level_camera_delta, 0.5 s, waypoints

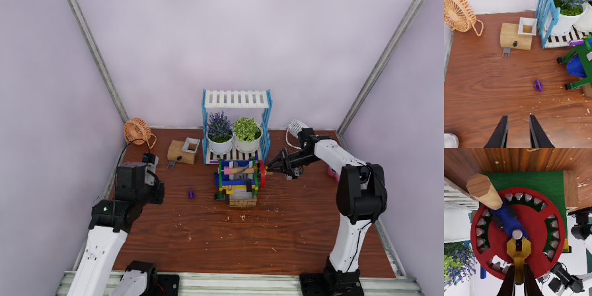R 186 739 502, -87 50 -2, 2 0 -100, 10. L -220 641 373, 7 70 71, 99 1 -11, 24. Camera 882, 0 77 63, 100 0 0

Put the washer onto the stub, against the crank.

R501509500500500501490 L500500500500500500499
